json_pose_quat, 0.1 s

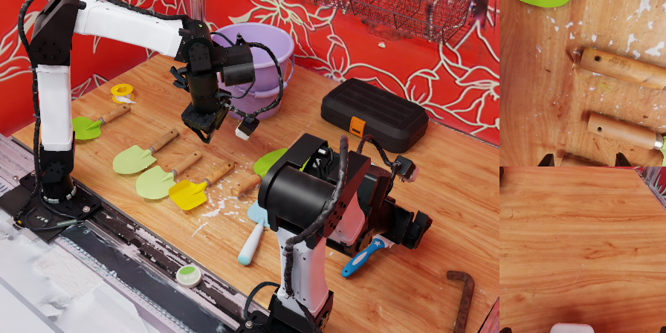R 351 -318 69, 88 -19 -44, -15 -98 13, 92. L 271 111 105, 21 12 -97, -96 -17 -23, 40. Camera -440 -563 856, 59 47 -66, 63 -78 1
{"right": {"position": [0.351, -0.318, 0.069], "rotation": [0.093, 0.848, -0.030, 0.521], "gripper": 0.092}, "left": {"position": [0.271, 0.111, 0.105], "rotation": [0.114, -0.762, 0.635, -0.045], "gripper": 0.040}}

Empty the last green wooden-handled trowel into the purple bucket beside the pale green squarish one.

{"right": {"rotation": [0.093, 0.848, -0.031, 0.521]}, "left": {"position": [0.268, 0.075, 0.107], "rotation": [0.135, -0.707, 0.693, -0.041]}}
